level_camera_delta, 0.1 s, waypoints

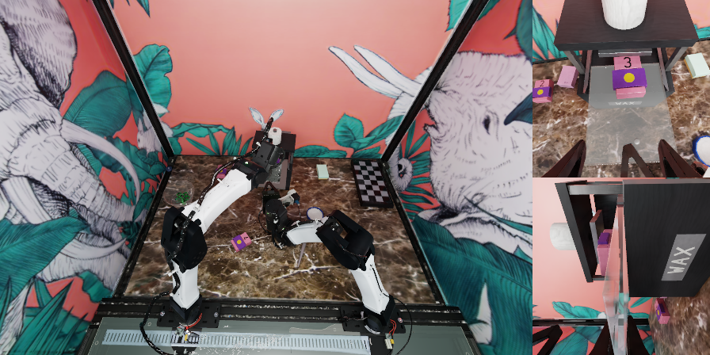R 17 713 557, -9 2 100, 0 100 -2, 8. L 8 631 570, 12 68 72, 99 1 -17, 69. Camera 863, 1 77 64, 100 -1 0

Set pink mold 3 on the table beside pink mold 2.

R496484471502501499492 L509506516506490498501
